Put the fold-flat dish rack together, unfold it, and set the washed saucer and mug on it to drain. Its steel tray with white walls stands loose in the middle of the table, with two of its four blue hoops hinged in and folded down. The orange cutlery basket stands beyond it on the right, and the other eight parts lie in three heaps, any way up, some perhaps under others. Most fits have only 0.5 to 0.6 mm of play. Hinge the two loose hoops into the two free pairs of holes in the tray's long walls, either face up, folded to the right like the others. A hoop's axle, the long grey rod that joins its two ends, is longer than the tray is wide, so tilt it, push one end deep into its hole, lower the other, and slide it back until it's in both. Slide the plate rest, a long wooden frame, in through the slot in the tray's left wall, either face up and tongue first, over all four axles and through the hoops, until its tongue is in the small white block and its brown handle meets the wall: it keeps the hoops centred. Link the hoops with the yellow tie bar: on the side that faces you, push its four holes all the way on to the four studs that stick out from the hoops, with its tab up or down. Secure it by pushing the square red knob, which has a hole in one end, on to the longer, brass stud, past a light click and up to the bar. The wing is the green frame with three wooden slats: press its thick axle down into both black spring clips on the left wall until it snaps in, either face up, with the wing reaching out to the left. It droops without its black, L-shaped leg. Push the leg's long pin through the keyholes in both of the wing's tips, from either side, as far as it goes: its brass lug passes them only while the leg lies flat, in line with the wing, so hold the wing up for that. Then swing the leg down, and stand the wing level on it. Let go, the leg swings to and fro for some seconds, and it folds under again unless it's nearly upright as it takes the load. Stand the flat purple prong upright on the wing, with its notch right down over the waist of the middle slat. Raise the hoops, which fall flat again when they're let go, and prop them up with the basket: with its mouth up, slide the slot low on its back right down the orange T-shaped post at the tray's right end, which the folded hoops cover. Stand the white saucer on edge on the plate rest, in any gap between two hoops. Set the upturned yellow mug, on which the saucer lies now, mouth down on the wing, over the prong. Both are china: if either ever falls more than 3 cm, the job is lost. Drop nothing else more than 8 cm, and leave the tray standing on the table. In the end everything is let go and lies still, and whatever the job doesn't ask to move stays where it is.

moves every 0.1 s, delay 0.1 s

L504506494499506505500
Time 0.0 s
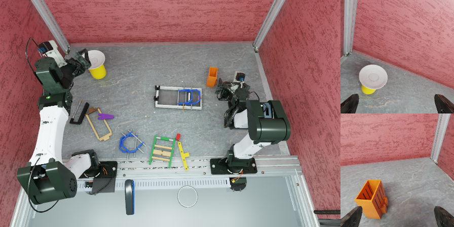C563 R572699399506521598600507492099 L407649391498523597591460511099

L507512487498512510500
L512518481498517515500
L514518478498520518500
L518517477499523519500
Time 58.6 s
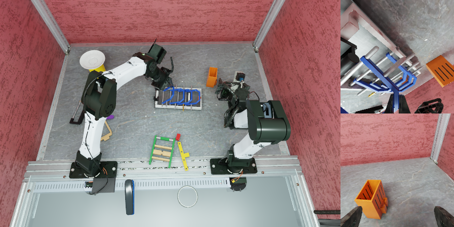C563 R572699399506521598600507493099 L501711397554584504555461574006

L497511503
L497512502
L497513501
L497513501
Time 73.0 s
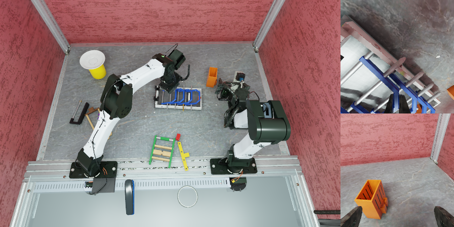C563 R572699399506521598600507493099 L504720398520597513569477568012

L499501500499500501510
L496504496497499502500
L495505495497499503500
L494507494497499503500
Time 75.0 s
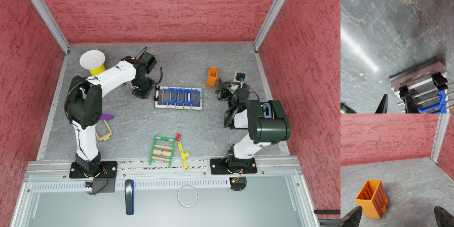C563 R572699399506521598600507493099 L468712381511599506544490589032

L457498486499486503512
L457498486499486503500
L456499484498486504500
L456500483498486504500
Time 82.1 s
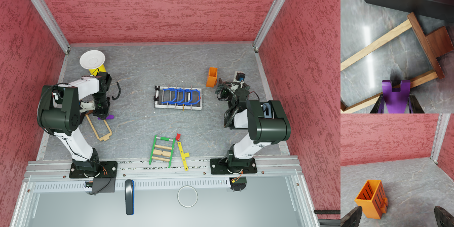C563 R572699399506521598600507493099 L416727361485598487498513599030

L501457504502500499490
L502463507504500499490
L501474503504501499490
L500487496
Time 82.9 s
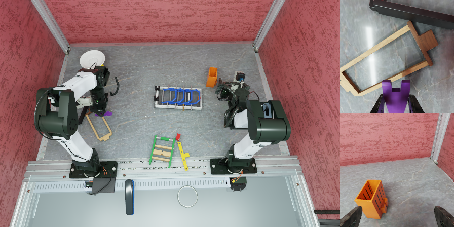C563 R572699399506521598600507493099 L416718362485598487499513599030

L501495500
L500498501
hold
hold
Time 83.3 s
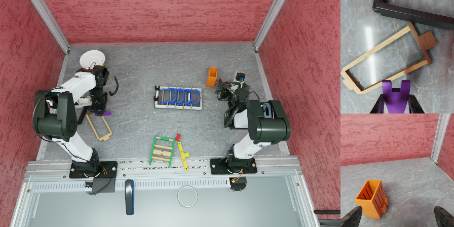C563 R572699399506521598600507493099 L416717361485598488499512599030

L501500502
L501500502
L501500502
L501500502
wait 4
L492502489501492499490
L484504477502485497490
L477505466504479496490
L475505463505477496490
L476506466506477496490
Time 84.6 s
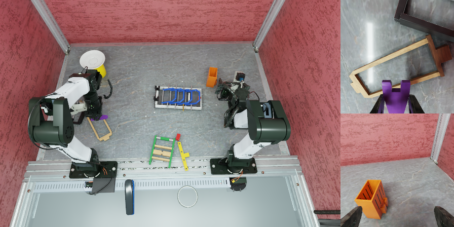C563 R572699399506521598600507493099 L410717352490599488484510598030

L477507468506477495490
L477509467506477495490
L478508467506478495490
L479508467505478495490
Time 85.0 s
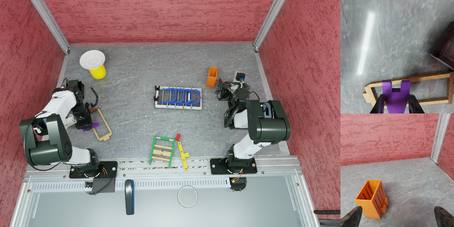C563 R572699399506521598600507493099 L402718341496600493459505591030

L479508468505480495490
L487507478503487496490
L489511482503491497490
L490514485503493498490
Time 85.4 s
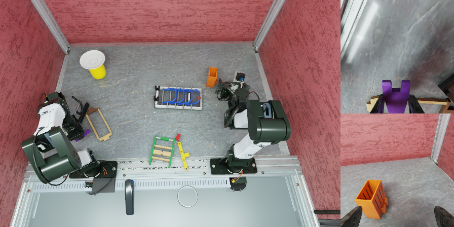C563 R572699399506521598600507493099 L396719332501600497442503581030

L489515483503492498490
L492516491504495499490
L495516498504499500490
L498517502503500500490
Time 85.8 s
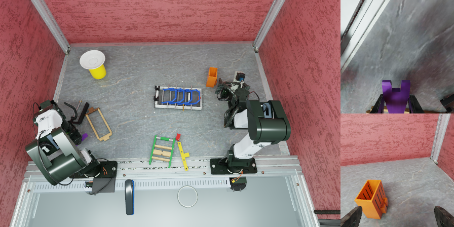C563 R572699399506521598600507493099 L394723328503600499435503576030

L498513502
L499512501
L500512499
L502514497499500499490
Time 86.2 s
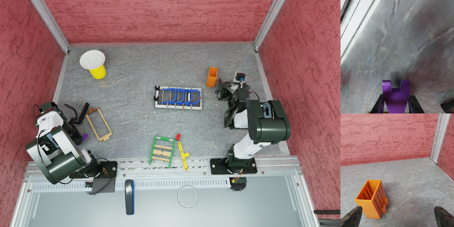C563 R572699399506521598600507493099 L393726329502600501435501576030

L503515496
L503514496
L502510497
L501508498
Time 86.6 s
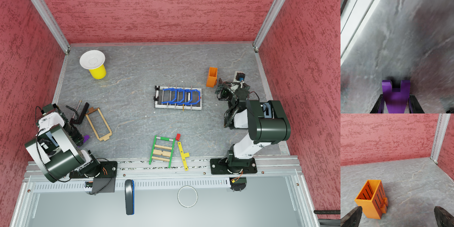C563 R572699399506521598600507493099 L394728328503600500435502576030

L501506499
L501506498
L502506497
L502506497
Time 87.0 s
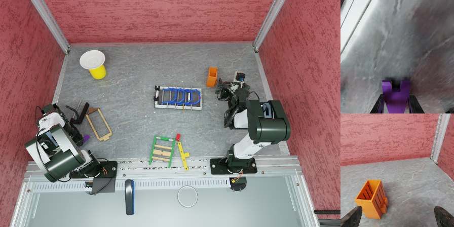C563 R572699399506521598600507493099 L394728328503600501435501576031

L502505497
L501503499
hold
hold
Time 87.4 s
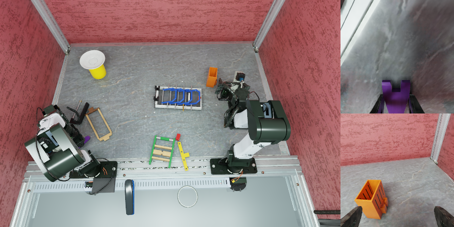C563 R572699399506521598600507493099 L394730328503600500435502576031

hold
hold
L500500500499501500514
L500500500500501500514
L500500500500501500513
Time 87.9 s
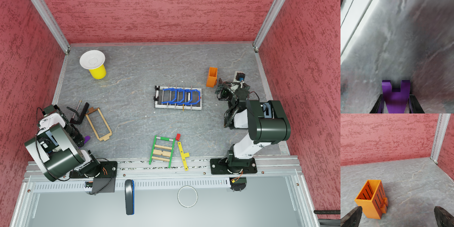C563 R572699399506521598600507493099 L394730327503600500435502576042

hold
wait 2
L501484501500502500500
L502468502500504500500
L505466506500511500500
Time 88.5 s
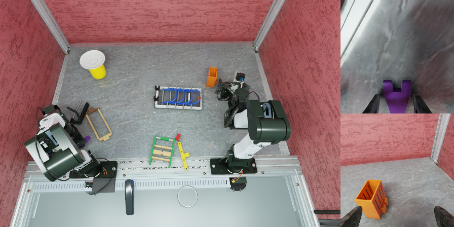C563 R572699399506521598600507493099 L394727328503600500436502577043

L507472508500518500500
L513486505497523499500
L513492505496525499500
L511492508497525500500
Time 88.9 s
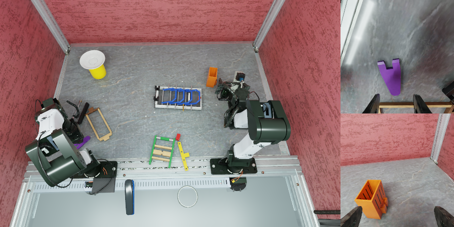C563 R572699399506521598600507493099 L396722331502600501450501587043

L508492511499525501500
L507492512499525501500
L507492512499526501500
L507492512499526501513
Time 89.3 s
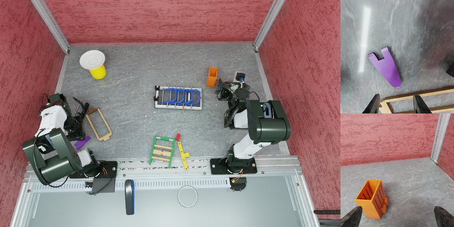C563 R572699399506521598600507493099 L399721335503600499477502597043

L507492512499526501513
L507493512499526502533
L506493512500526502526
L506492513500527502524
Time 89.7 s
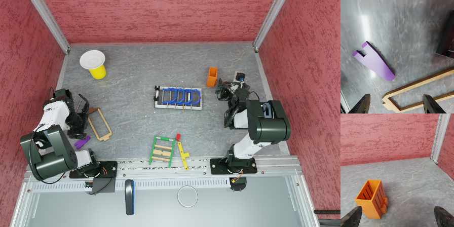C563 R572699399506521598600507493099 L402720338502600498504502600081

L505492513500526502512
L506492514500527502507
L506492513500527502500
L506492514500527502500
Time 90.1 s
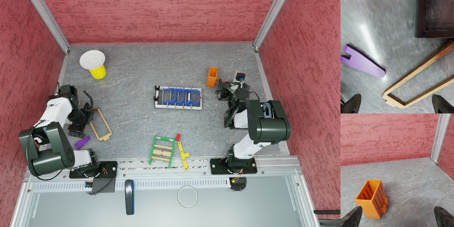C563 R572699399506521598600507493099 L405719342502600498530502595093

L505492514500527503500
L506493514500527503500
L505493514500527503500
L505492514500526503500
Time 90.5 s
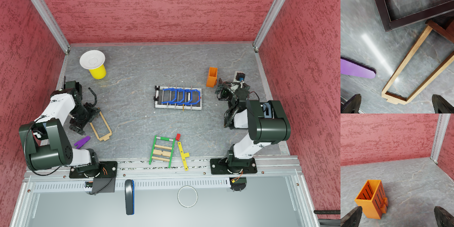C563 R572699399506521598600507493099 L408718346501600498554502584093

L505492515500526503500
L505492514500527503500
L505493514500527503500
L503494510500520502500
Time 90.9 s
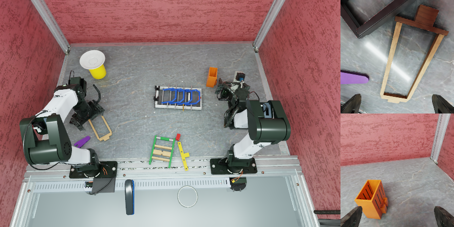C563 R572699399506521598600507493099 L410717350500600498574502567093

L501498508500514502500
L500501506500510502500
L500503506501509502500
L501504508501508502500
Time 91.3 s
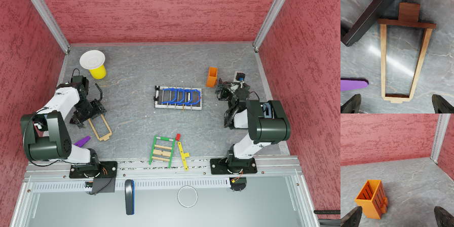C563 R572699399506521598600507493099 L411718351499600497582502558093

L501506508502508502500
L501508507501507502500
L500505505501505502500
L499503504501503502500
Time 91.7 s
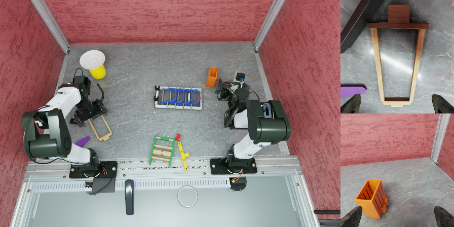C563 R572699399506521598600507493099 L411719353499600498585502552093

L498501504501502502500
L498501503
L498501502
L499500502
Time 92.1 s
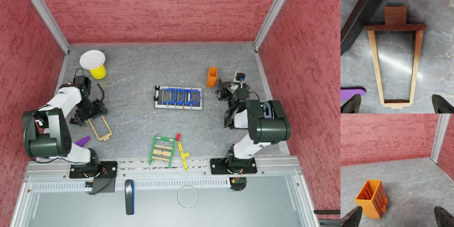C563 R572699399506521598600507493099 L411719353499600498586502551093

L499500501
hold
hold
hold
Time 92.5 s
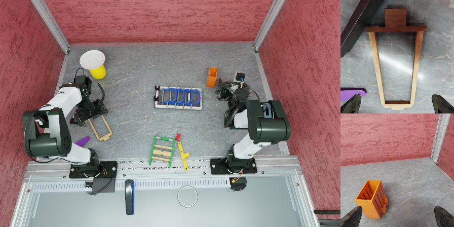C563 R572699399506521598600507493099 L411720353497600498586503551093

hold
hold
L500507502
L500512504501500500500
L500515504502500500500
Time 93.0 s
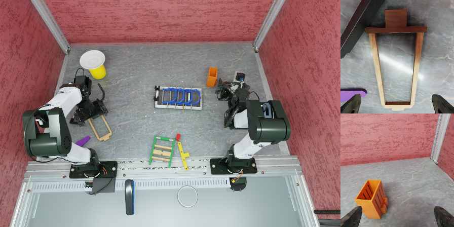C563 R572699399506521598600507493099 L411720354497600498586503551093

L500514504
L500510504
L500509503
L500509501
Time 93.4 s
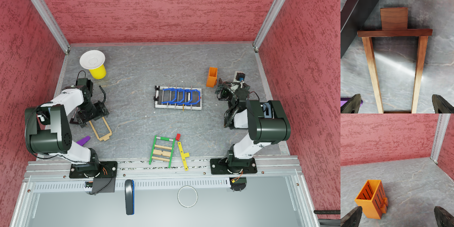C563 R572699399506521598600507493099 L411725354497600499586503551093

L500510499500499500500
L500509499
L500506500
L500503500
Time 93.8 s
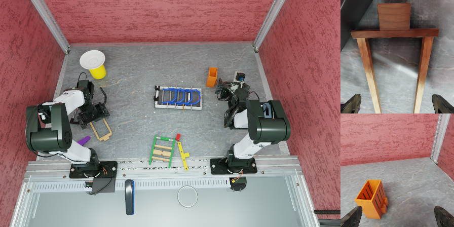C563 R572699399506521598600507493099 L411727354497600499586503551093

hold
hold
hold
hold
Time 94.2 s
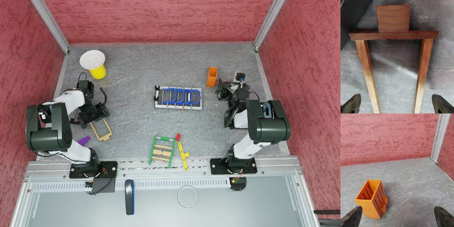C563 R572699399506521598600507493099 L411728354497600500586503551093

L501503500
L501504501
L501505500
L500506498499499499500
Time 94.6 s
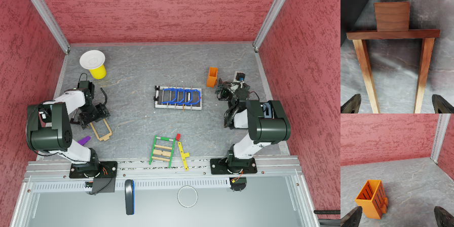C563 R572699399506521598600507493099 L411729354497600499586503550093

L500504498
L500502500
L500500501500500499460
L500500500500500499460
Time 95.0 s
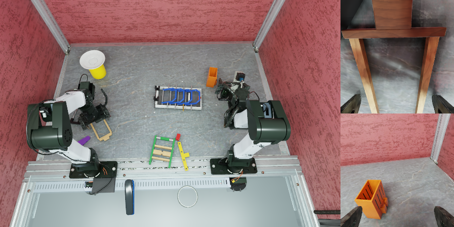C563 R572699399506521598600507493099 L411730354497600499586503550075

L500500500500500500460
L500500500500499500460
L500500500500499500460
L500500500500500500460
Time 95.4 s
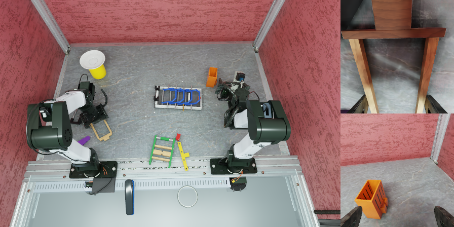C563 R572699399506521598600507493099 L411730354497600499586503550070

L499492494498499499490
L499484488495499499490
L500470494498500499490
L500457503502500500490
L499463508504500500490
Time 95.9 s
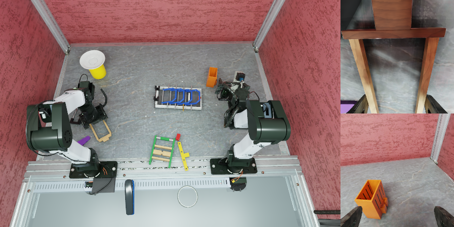C563 R572699399506521598600507493099 L411725352497600496586504550070

L499475504
L500489496
L500494495
L499493499
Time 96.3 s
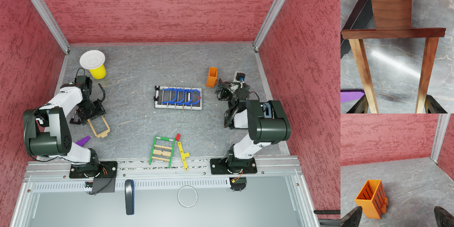C563 R572699399506521598600507493099 L411720354497600498586504550070

L499493500
L499494501
L499494503
L500496503
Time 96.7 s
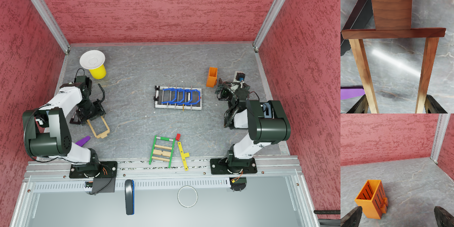C563 R572699399506521598600507493099 L411719353497600497586504551070

L500498503
hold
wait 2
L507500508501493499490
L513501515501485499490
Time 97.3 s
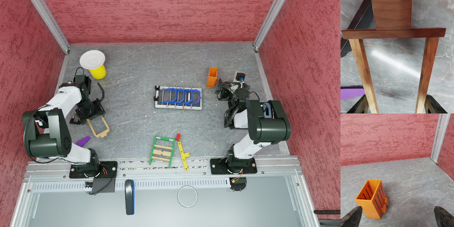C563 R572699399506521598600507493099 L411718354497600498586503551070

L517502521500479499490
L520506522499475499490
L519507522498473499490
L519507522499471499490
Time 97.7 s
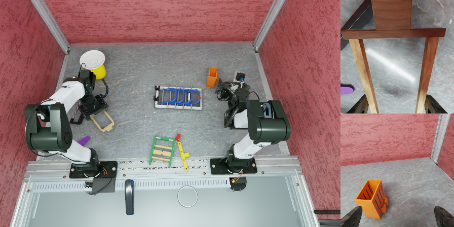C563 R572699399506521598600507493099 L415718361498600499575502566070

L519506523499471499490
L519507522499470499490
L519508522499470499490
L519508521499470499490
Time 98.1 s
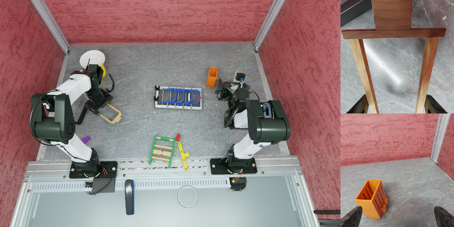C563 R572699399506521598600507493099 L420718368499600499558501582070

L520508521499471499490
L520508521498471500490
L520509521498471499490
L520509519497471499490
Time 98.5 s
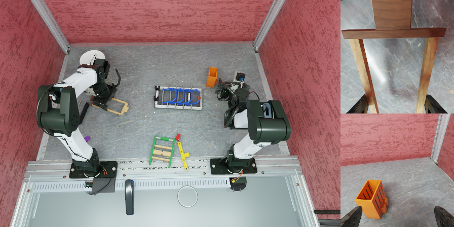C563 R572699399506521598600507493099 L426718377500600501532499595070

L518514515496471499490
L518517513496473500490
L513517506495479500490
L509520503496485500490
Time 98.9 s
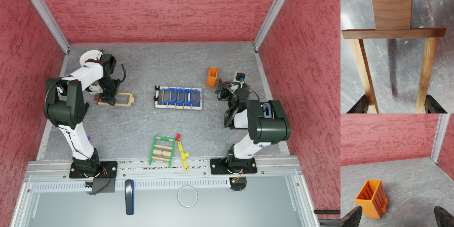C563 R572699399506521598600507493099 L429719383502600501511499599070

L506520501498490500490
L506521501499494500490
L505520500498496500490
L504522495497498501490
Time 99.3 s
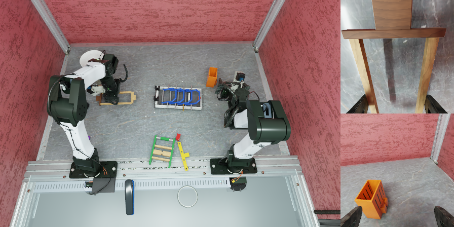C563 R572699399506521598600507493099 L431722386502600503501497600070

L504523492495498501490
L503524490495499501490
L503524490495499501490
L503523490495499501490
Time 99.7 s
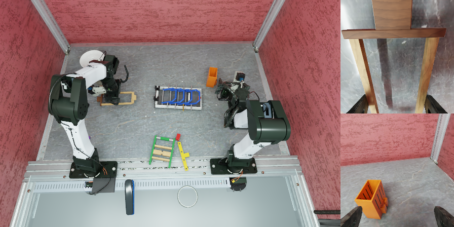C563 R572699399506521598600507493099 L431724386502600502500498600070

L503520490495499501490
L503518491495499501490
L503516490495500501490
L503516490495500501490
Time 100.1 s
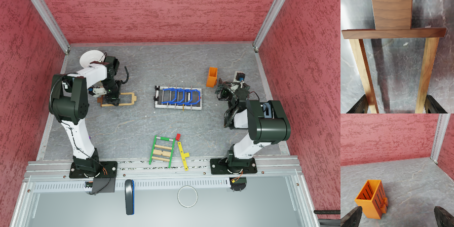C563 R572699399506521598600507493099 L431726386502600502500498600070

L503515490495500501490
L503515490495500501490
L502513491496499501490
L501508495
L500502499
